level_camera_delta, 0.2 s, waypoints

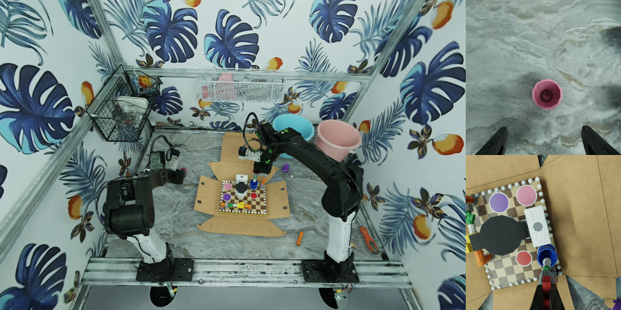R 126 694 499, -30 95 8, 29 1 96, 7. L -245 787 539, 17 77 61, 96 0 -27, 70. Camera 854, 2 76 64, 100 -3 0

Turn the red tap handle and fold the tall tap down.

R500501500499531499496 L500500500500500500501
